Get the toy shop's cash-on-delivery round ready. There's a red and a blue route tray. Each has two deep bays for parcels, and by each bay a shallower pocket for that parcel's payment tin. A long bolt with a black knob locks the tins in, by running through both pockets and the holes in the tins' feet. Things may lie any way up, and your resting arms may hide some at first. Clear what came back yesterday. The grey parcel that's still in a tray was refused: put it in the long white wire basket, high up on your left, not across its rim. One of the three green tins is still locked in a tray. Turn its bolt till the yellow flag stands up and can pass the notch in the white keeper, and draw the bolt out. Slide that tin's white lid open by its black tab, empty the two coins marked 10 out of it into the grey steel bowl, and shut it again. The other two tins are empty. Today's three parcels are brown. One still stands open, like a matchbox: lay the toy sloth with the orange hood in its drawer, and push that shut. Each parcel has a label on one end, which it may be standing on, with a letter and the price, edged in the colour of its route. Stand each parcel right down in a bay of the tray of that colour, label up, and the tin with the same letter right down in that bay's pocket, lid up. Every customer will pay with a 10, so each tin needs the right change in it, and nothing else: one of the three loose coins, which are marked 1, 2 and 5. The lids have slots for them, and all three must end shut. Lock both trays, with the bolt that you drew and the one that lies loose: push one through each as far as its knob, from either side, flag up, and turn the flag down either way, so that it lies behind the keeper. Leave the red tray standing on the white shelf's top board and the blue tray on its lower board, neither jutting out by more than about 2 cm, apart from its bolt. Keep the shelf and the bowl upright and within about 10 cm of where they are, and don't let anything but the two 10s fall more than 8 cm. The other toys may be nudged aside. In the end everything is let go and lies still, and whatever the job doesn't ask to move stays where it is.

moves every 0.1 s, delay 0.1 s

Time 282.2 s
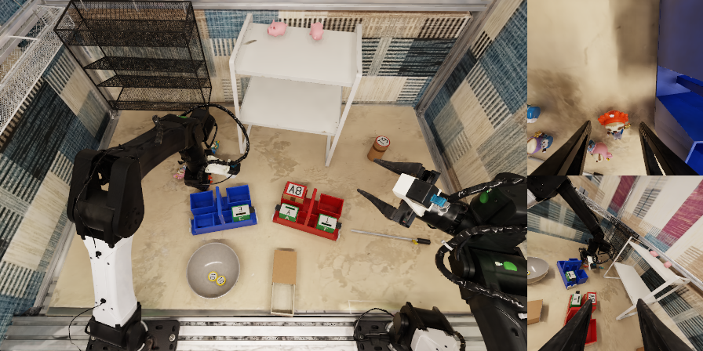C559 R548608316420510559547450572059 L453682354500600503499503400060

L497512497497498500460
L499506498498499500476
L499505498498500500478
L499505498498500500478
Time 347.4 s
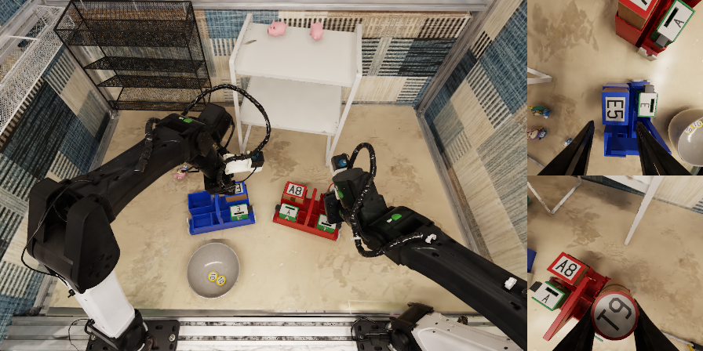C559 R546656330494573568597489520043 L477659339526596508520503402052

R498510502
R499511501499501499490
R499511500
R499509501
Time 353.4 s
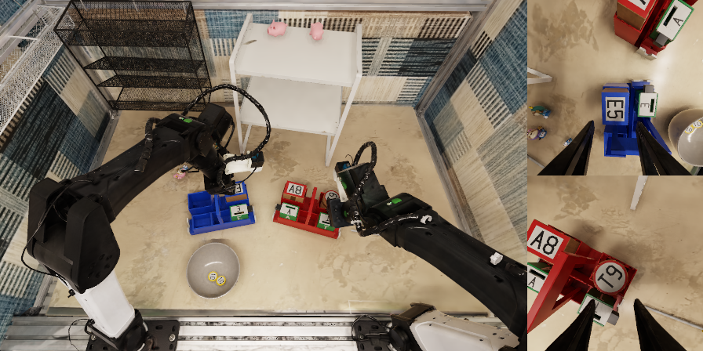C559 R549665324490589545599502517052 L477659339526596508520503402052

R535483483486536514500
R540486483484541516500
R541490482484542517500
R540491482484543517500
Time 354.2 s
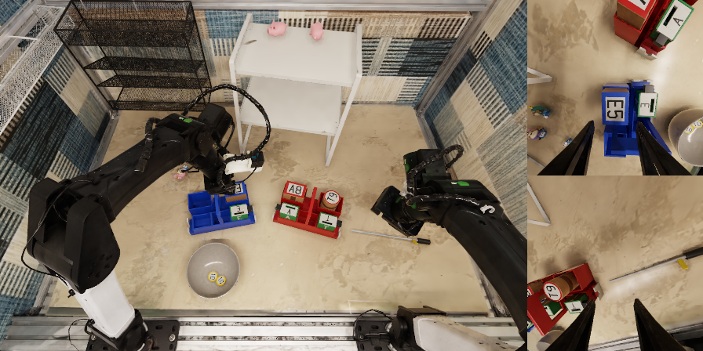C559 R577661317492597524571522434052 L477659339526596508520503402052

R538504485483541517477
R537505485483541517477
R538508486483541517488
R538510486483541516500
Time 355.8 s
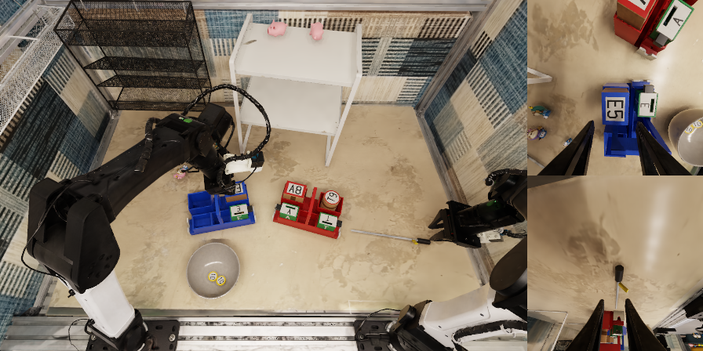C559 R609673310473596507484502401029 L477659339526596508520503402052

R496499496
R497500497
hold
hold
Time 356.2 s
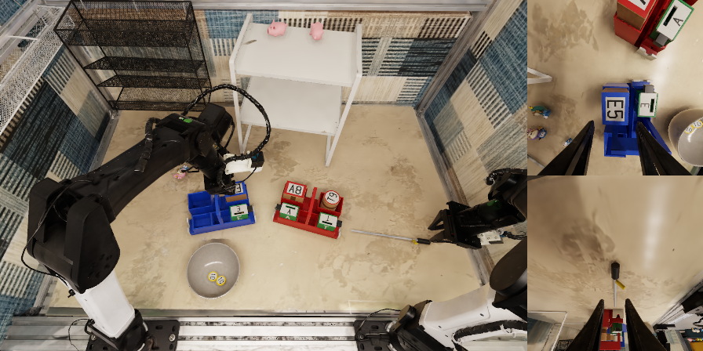C559 R608673309472596505483500401029 L477659339526596508520503402052

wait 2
R502503502501500499500
R503505503
R504509503502499499500
R505514503
R505518503
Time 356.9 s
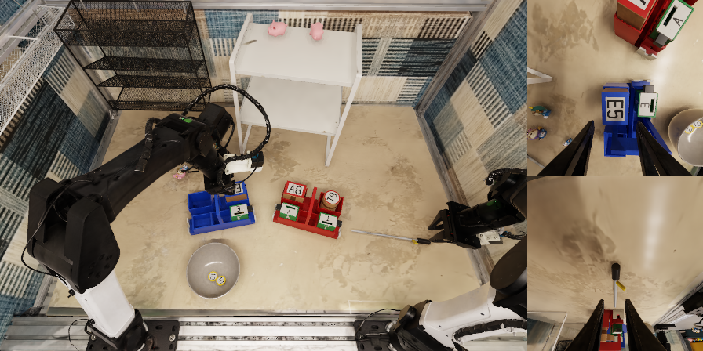C559 R609673310472596505483500401029 L477659339526596508520503402052

R504521501
R503522499
R503520498
R503516499
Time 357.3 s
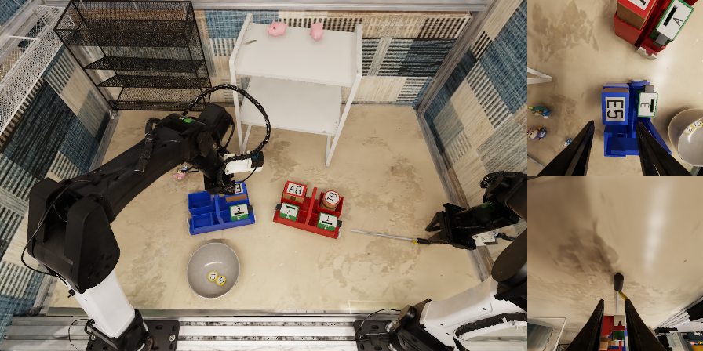C559 R609679310472596505483500401029 L477659339526596508520503402052

R503514499
R502513498
R501513497
R501513496
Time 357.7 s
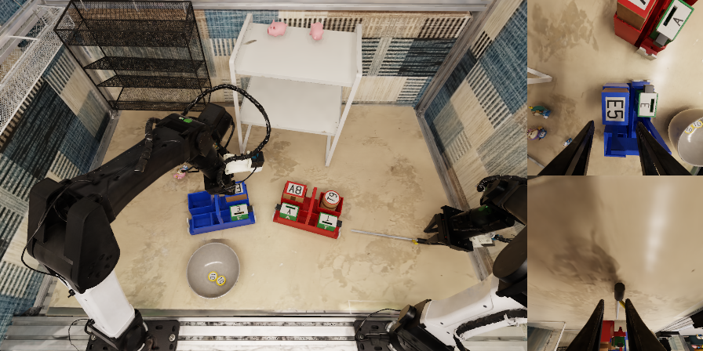C559 R610681310472596506483501401029 L477659339526596508520503402052

R501513497
R500511496
R499509496500498500500
R500507496
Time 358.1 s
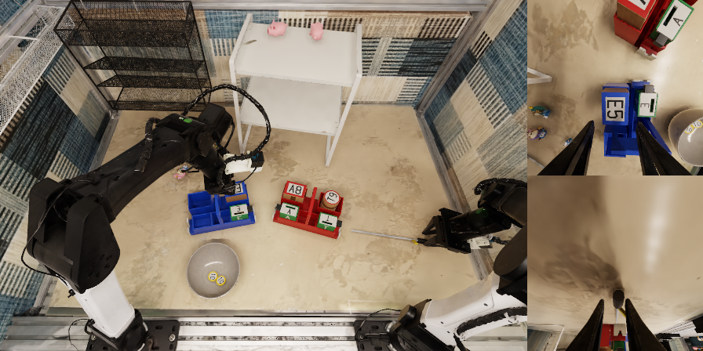C559 R610684310472596506483501401029 L477659339526596508520503402052

R500506497
R500505497
R500505497
R500505497
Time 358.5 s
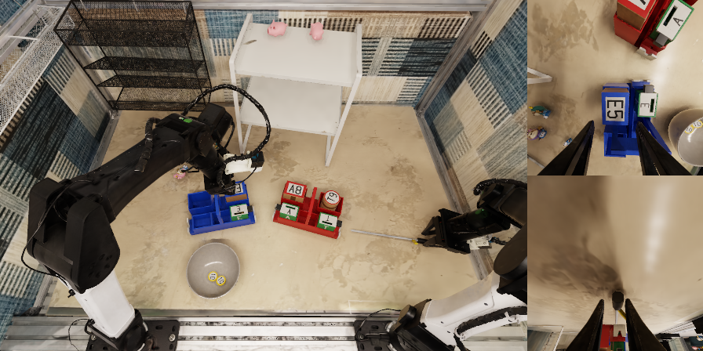C559 R610684310472596506483501401029 L477659339526596508520503402052

R500504497
R500503498
hold
hold
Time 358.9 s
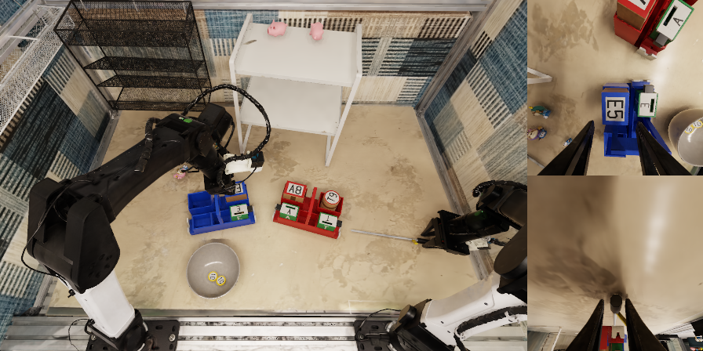C559 R610685309472596505484501401029 L477659339526596508520503402052

hold
hold
R500500499499501500477 L510493506505494493500
R500500499499501500477 L520486511511488487500
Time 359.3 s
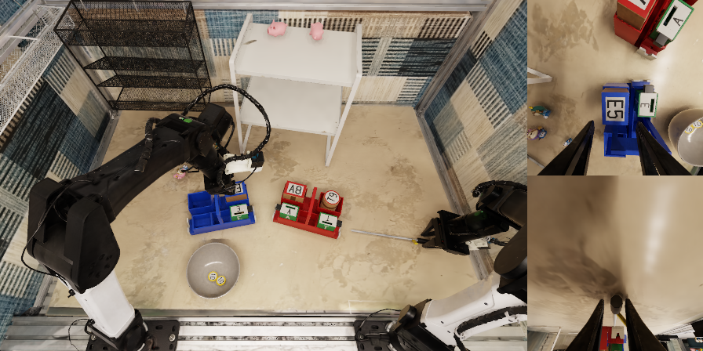C559 R610685309472596506485501401022 L477659339526596509521503402052

R500500499499501500491 L533473507519479478500
R500500499499501500494 L543456504528473470500
R500500499500501500494 L552443497534469463500
R500500499500501501494 L554437499538466459500
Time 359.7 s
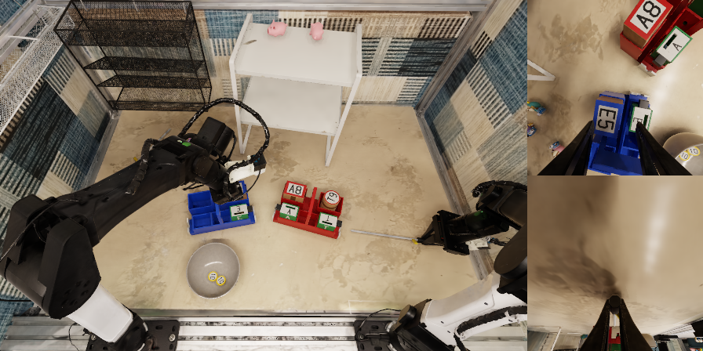C559 R610685309472596506485501401013 L485657333538588529542512410052

R498495497499500502490 L550441499538463457500
R496490495497500502490 L546444499537462455500
R494480494497501502490 L542447496536461453500
R494471497499503501490 L538446493536460450500
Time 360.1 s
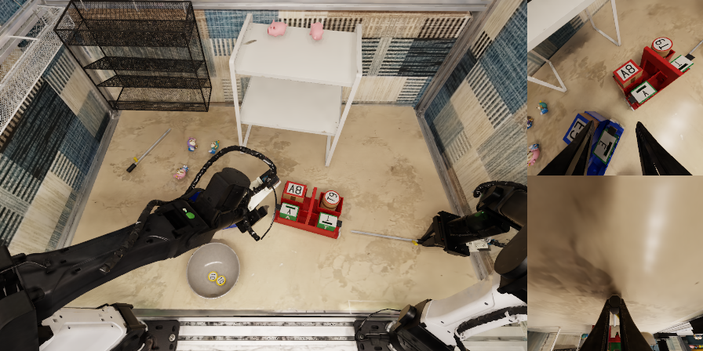C559 R609685307470595503484498401013 L501653323548561563567520429052

R491468498502506500490 L535451489535460450472
R488468498504508498490 L531463484532461451472
R482477493504510499490 L526480481528464456485
R475487487503510501490 L523491477524467460500
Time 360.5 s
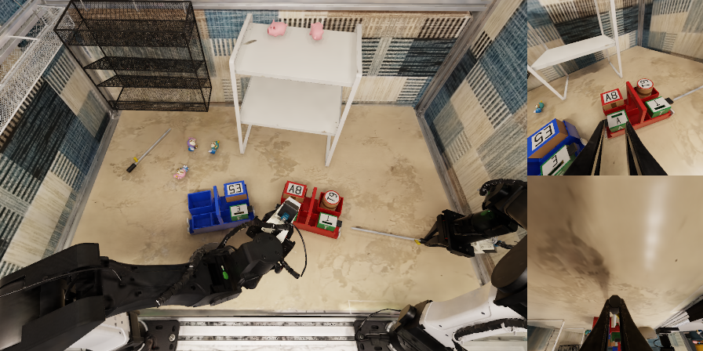C559 R607677306473596507478500403013 L517653315542525587587515453024

R475494488501507502490 L522497481518476469500
R481495493502504502490 L523498484513485477500
R490494501503502501490 L510485494509490482500
R494494503503502500490 L501478500506492485500
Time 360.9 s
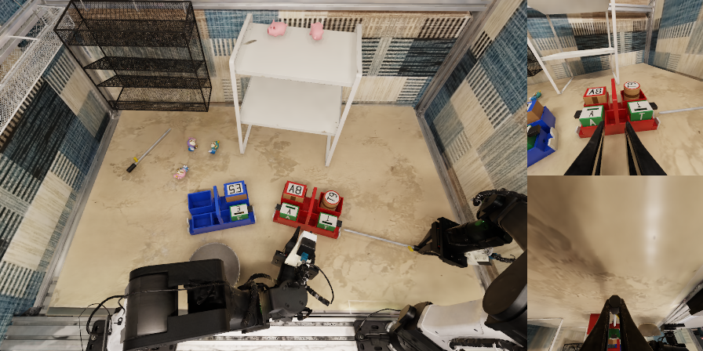C559 R601677301471596506473498404013 L526661308533508594594509466024

R496494505503501500490 L496479502504494489500
R497494505504500500490 L497485502502496492500
R497494505504500500490 L498489501502497494500
R497494505504500500490 L499491500501498495500
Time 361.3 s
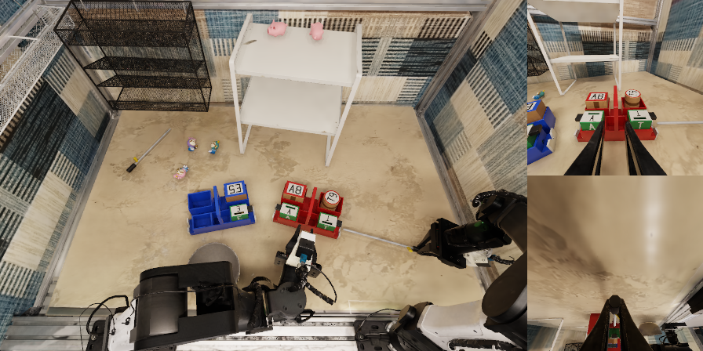C559 R601677301471595507471498404013 L525658308529502596596502471024

R498495504503500499490 L500492500501498496500
R498497503 L501495500
R499499502 L501498499
hold
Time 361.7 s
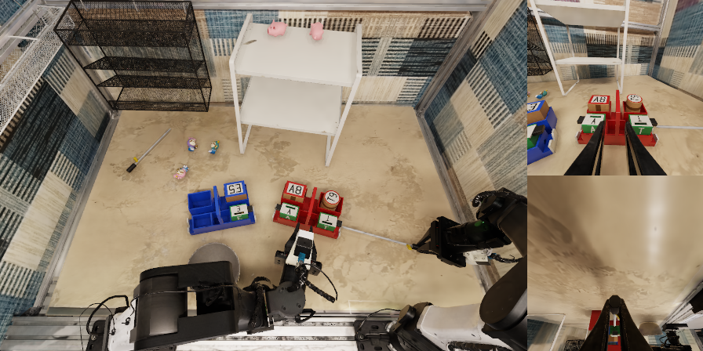C559 R600676302471595509471501404013 L525656309527500596596499473024

L501501499
L501501499
L501501499
L501501499
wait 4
R500502501
R500503502
R499507503501499499490
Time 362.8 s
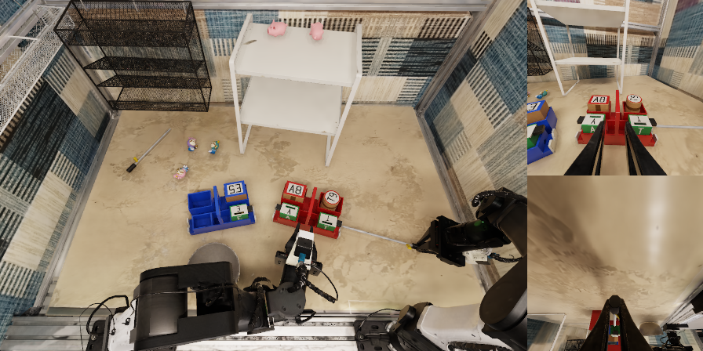C559 R600676302472595510471501404013 L525656309527500596596499473024

R497510503
R497513502
R499513502499500499490
R500512500
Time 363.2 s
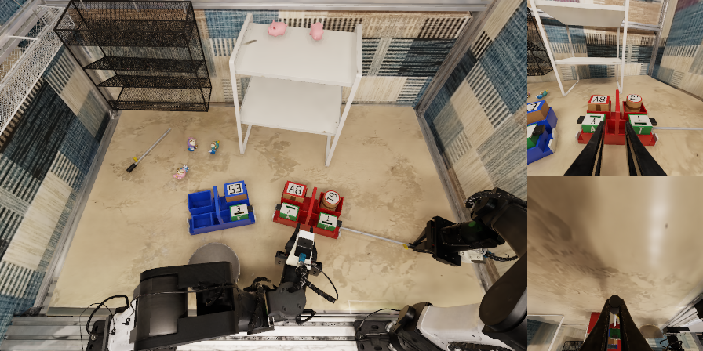C559 R599678303472596510473503404013 L525656309527500596596499473024

R499511497
R499509495497500499490
R500507496
R500506498
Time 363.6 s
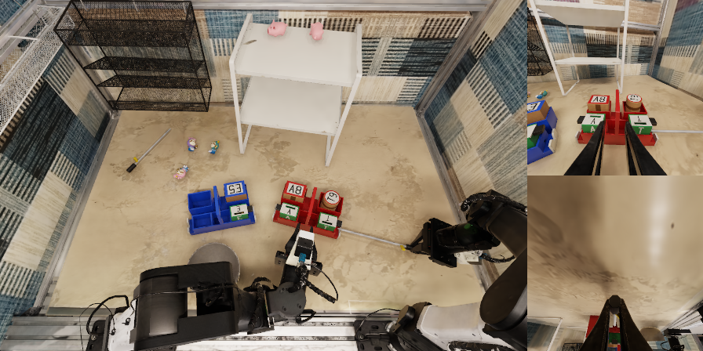C559 R598680303472596510473502404013 L525656309527500596596499473024

R500506499
R498505499
R497505500
R496505499498502500490
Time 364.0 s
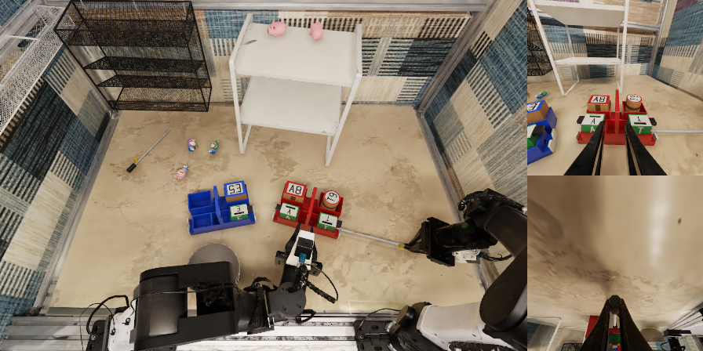C559 R597681303472596510473503404013 L525656309527500596596499473024

R495505499
R494504500
R494502501
R496501501499501500490
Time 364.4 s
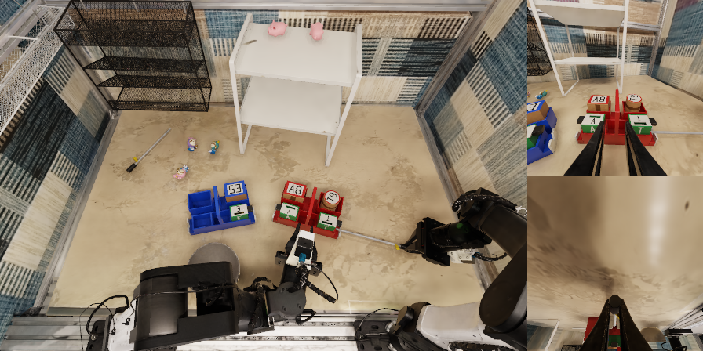C559 R594681303472596509473501404013 L525656309527500596596499473024

R496501501
R495501501
R495501501
R496501501500500500490
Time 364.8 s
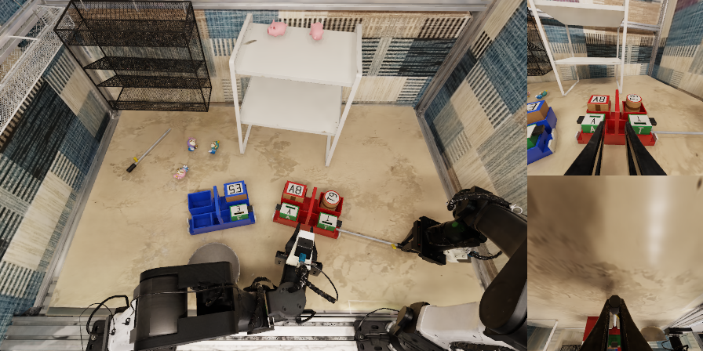C559 R593682304471595508473500404013 L525656309527500596596499473024

R498501500
hold
hold
hold
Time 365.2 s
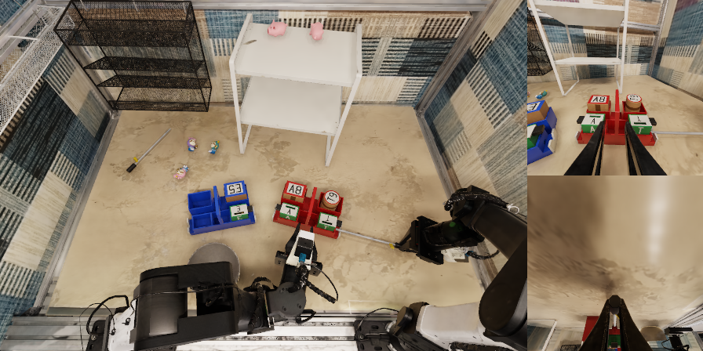C559 R592682304471595509473500404013 L525656309527500596596499473024

hold
L501501501
L503501501500501500500
L505503504
L507505507
L508507512500501500500
R501500500 L508511515
L506514519
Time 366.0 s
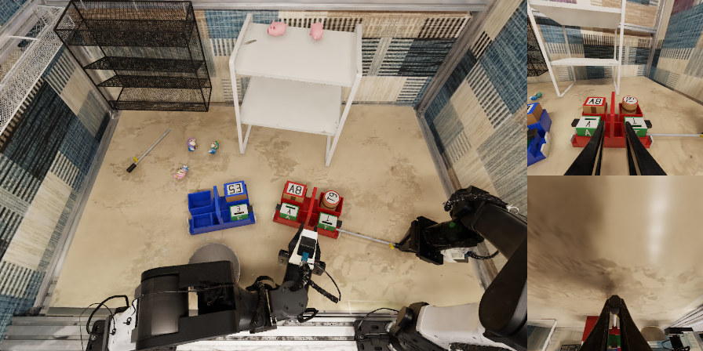C559 R592682304471595509472500404013 L527655310529500596596498471024

L506514520
L507513520
L507514519
L506514519
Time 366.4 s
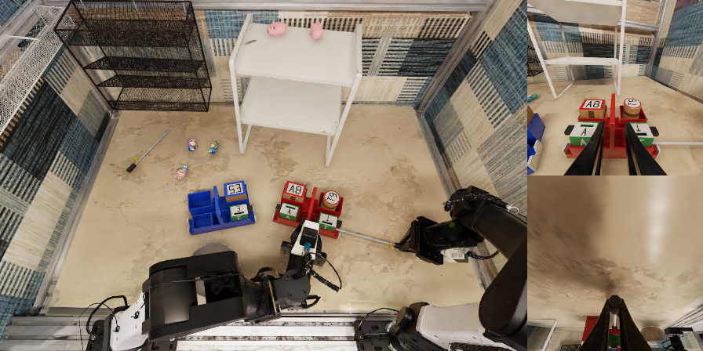C559 R592682304471595509472500404013 L529657316529500596596498471024

L506515519
L505514518
L504513517
L503512514
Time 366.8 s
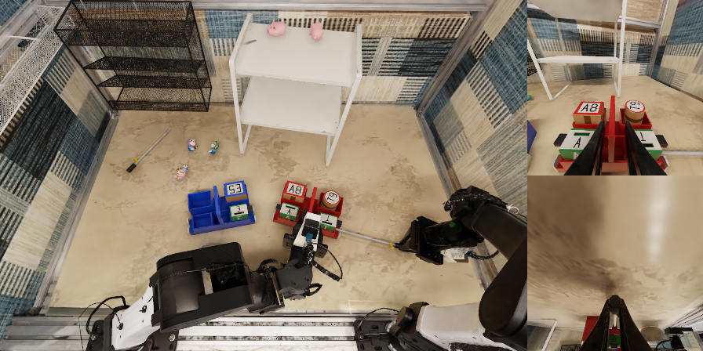C559 R592682304471595509472500404013 L530660321529500596596499471024

L503511512500499501500
L502510510
L501509508
L500508506
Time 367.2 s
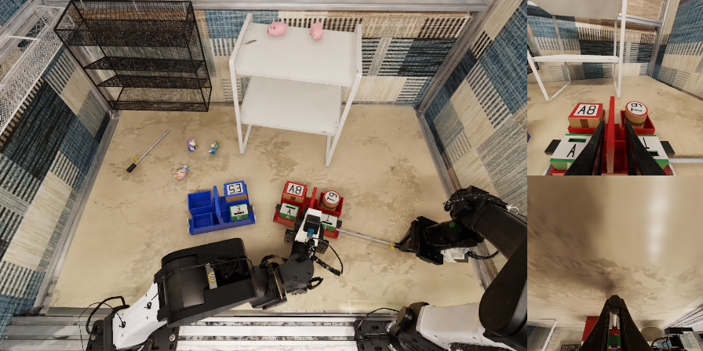C559 R592682304471595509472500404013 L531661323529500596596499471024

L499507505
L500507505
L499507505
L499507505
L499506504
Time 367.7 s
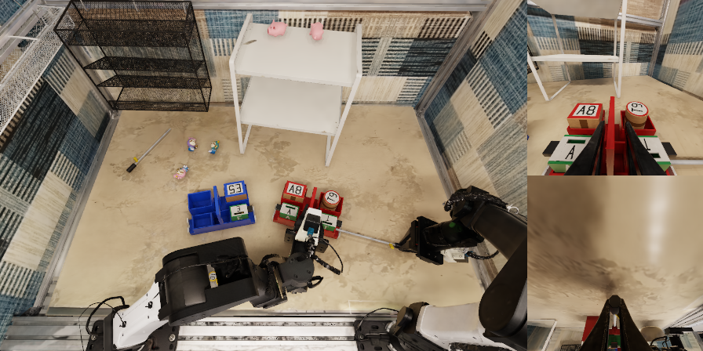C559 R592682304471595509472500404013 L531662324529500596596499471024

L500503502500500501477
L500500501500500500477
L501499499500501500493
L501499499500501500493
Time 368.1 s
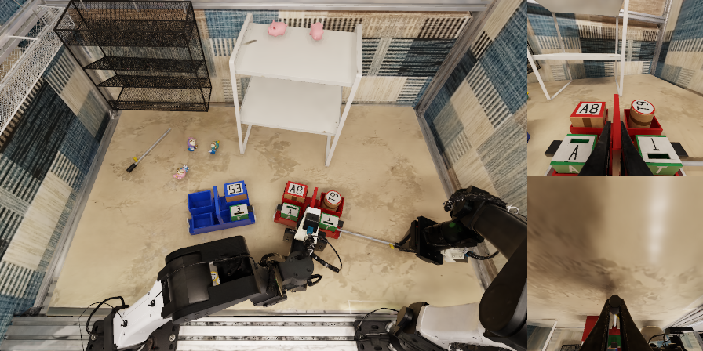C559 R592682304471595509472500404013 L531663325528501596596500472009

R498499501 L501499499500501500493
R495499501500502500490
R489499501497502501490
R484499500495503502490
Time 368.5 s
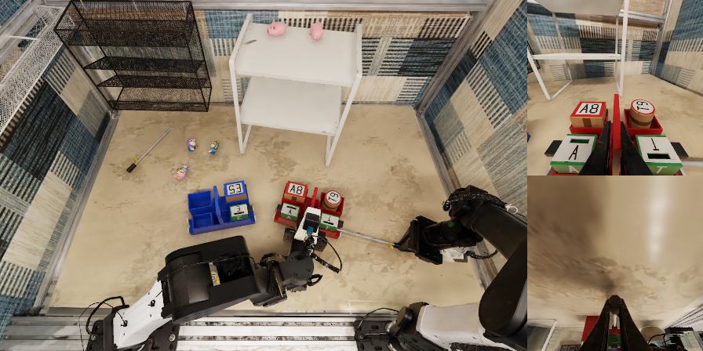C559 R591682304471595508472500404013 L531663325528501596596500472009

R480499500490503504490
R478498499485503505490
R477499499481503506490
R476499497478503507490
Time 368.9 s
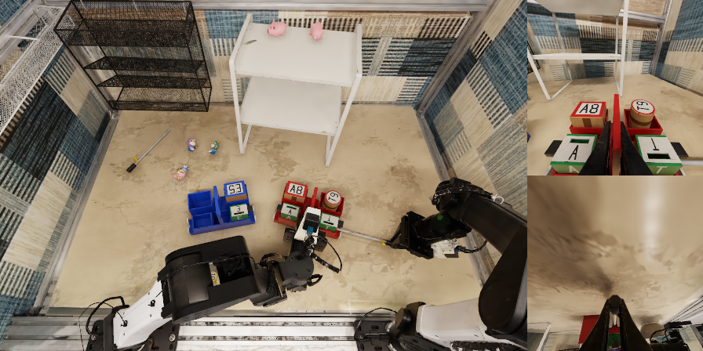C559 R585681306469595501473492404013 L531663325528501596596500472009

R476499497478504507490
R476498496477504507490
R475497496477504507490
R475496496477504508490
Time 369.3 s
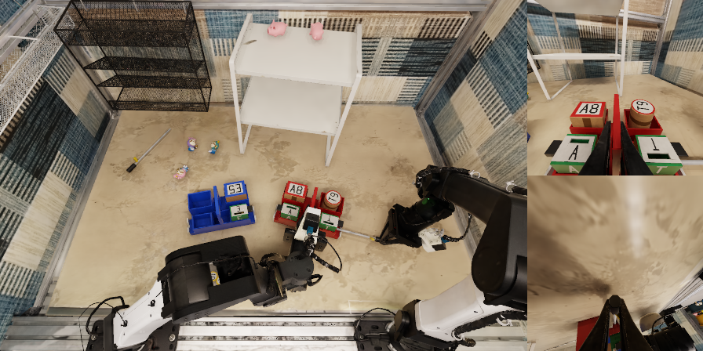C559 R578682309464591481475471408013 L531663325528501596596500472009

R475496496477504508490
R474496496477504508490
R473496498477504507490
R473496499477505507490
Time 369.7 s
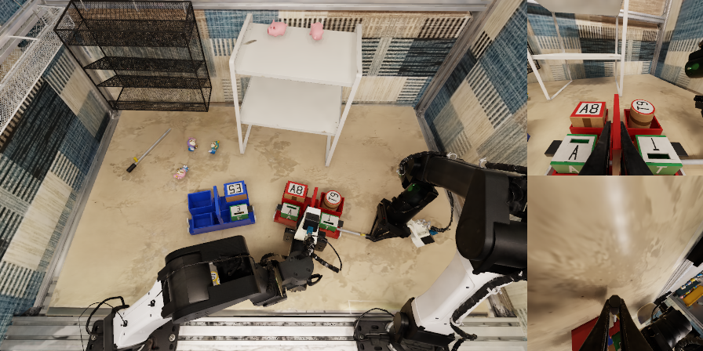C559 R572682310460584463478452415013 L531663325528501596596500472009

R474497500481505506490
R474499502484504506490
R477499502489504505490
R480500502492504504490
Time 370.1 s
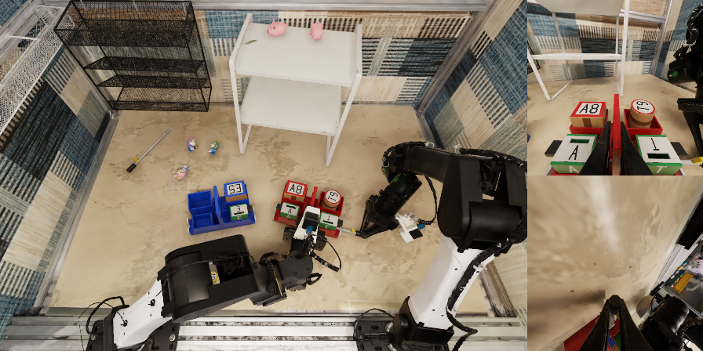C559 R566682312457577452479440423013 L530663325528501596596500472009

R482500502495504503490
R483500502496504502490
R483500502496504502490
R483501502496504503490
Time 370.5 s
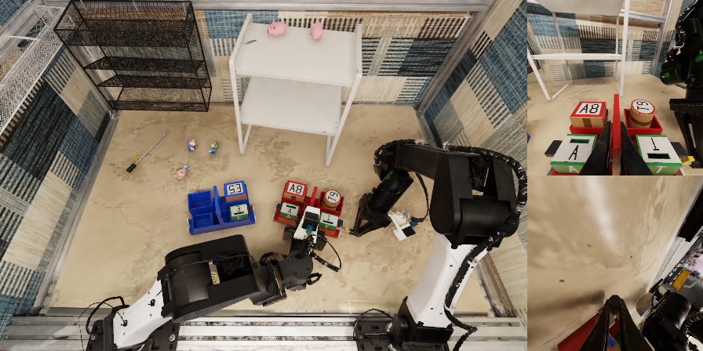C559 R562682313457576451479439423013 L530663325528501596596500472009

R483501502496504503490
R484501502496504503490
R487500501497504503490
R487500501497503502490
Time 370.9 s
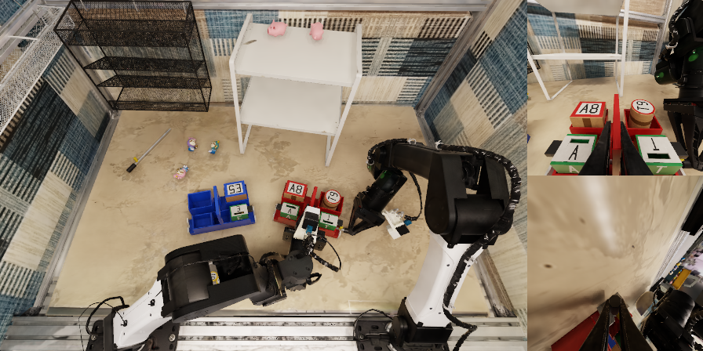C559 R558682314456576451479439423013 L530663325528501596596500472009

R487501501497503502490
R488500501497503502490
R489501501497502503490
R491501500497502503490
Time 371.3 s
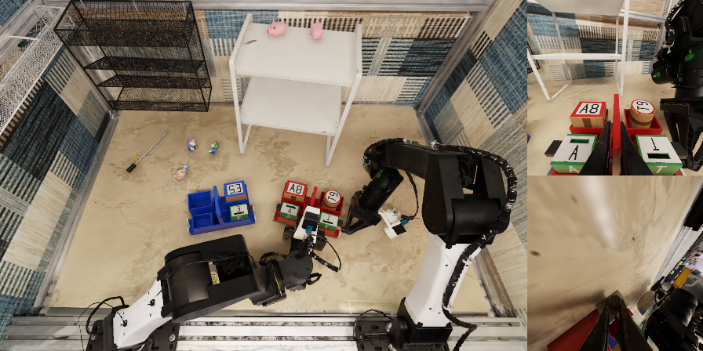C559 R557682314457576451479439424013 L530663325528501596596500472009

R491501500497502503490
R491501500497502503490
R491501500497502503490
R491501500497502503490
R491501500498502503490
R491501500498502503490
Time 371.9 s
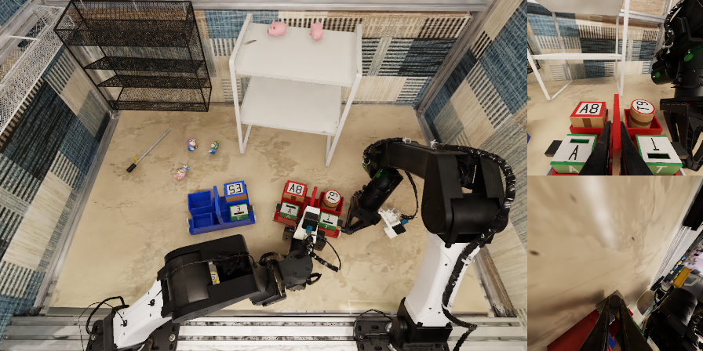C559 R557682314457575451479438424013 L530663325528501596596500472009

R492501500499502503490
R492501500499502503490
R493501501499502503490
R493501501499502503490
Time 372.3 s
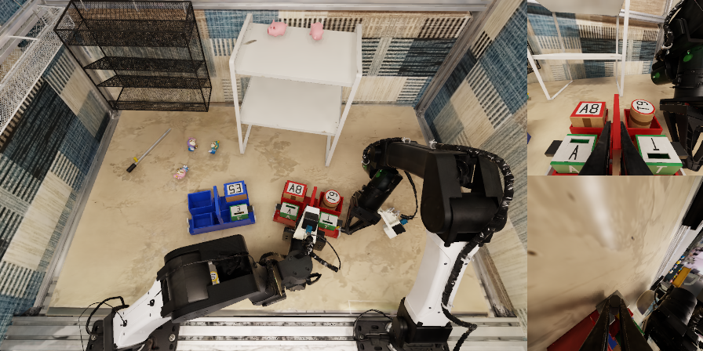C559 R557682314457575450479437425013 L530663325528501596596500472009

R493501501499502503490
R493501501500502503490
R493501501500502503490
R493501501500502503490
R493501501500502503490
R493501501500502503490
R493501501500502503490
R494502502501502503490
R494503503502502502490
R496505507506502501490 L501500501
R497506510511502500490 L501500502
R497507515518501498490 L501500504500499500493
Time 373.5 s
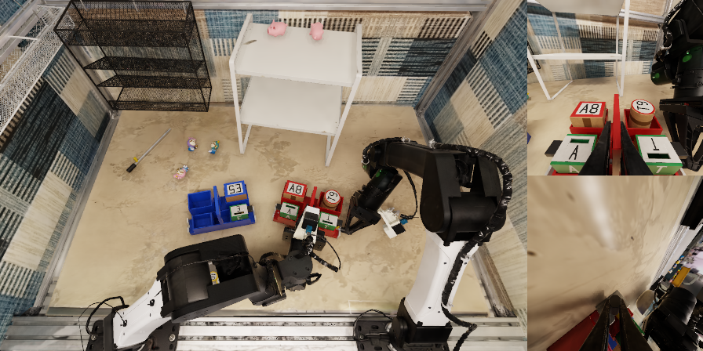C559 R557682314457575450479437425013 L530663325528501596596500472009

R498507519525501496490 L502500506
R498506523530500494490 L502500507
R498505526532500494490 L502500509500498500493
R499504528533500494490 L502500511
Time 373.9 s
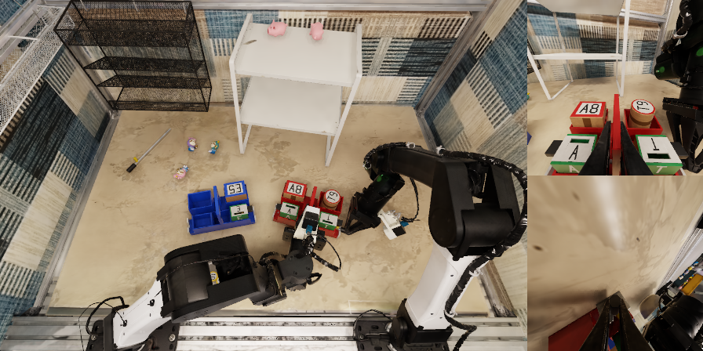C559 R557682315461585464476453415013 L530663326527501596596500473009

R499504530533500494490 L502500512
R499503530534500494490 L502500512
R499501530534500494490 L502500512501499499493
R500500530534500494490 L503500513
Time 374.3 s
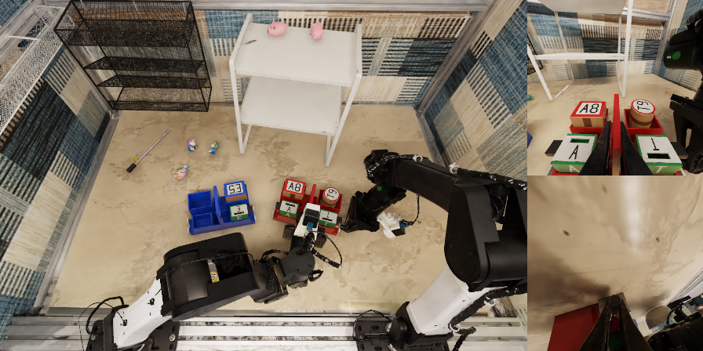C559 R557682317467593486475477406013 L530663327525502597597501475009

R500499531534500494490 L503500513
R500498531534500494490 L503501513501499499493
R500496530534500494490 L503501512
R501495530534500494490 L503501512
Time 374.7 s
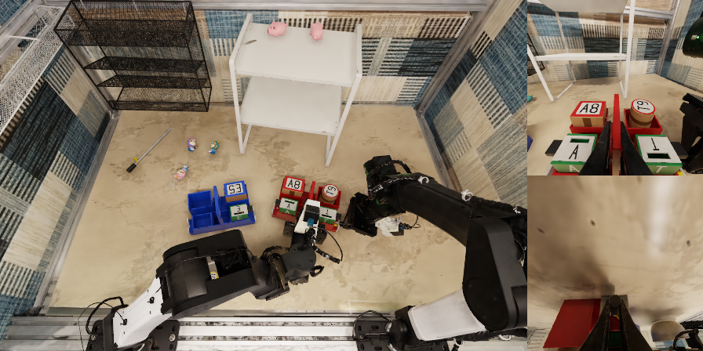C559 R556682320472596510475503403013 L530662330523502597597502477009

R501494530534500494490 L503502512501500498493
R501492530534500494490 L504502512501500497493
R502491530534500494490 L504502512501500497493
R502489530535500494490 L505502512501500497493
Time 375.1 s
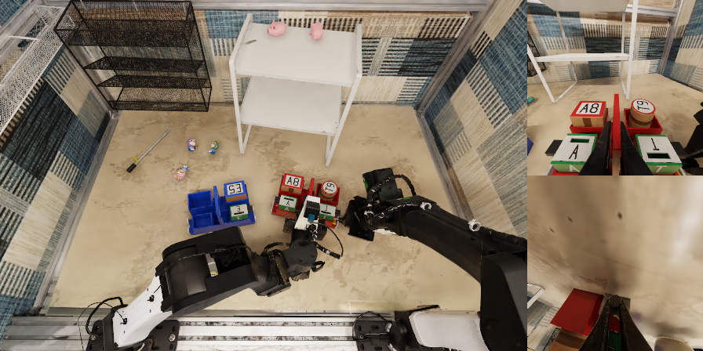C559 R556682323477591533478528407013 L529662332521503598598503479009

R502487529535500494490 L505502511502500497493
R502484529536500494490 L505503510502500496493
R502482528536501494490 L505503509502501496493
R502480525536501495490 L505503508501501496493
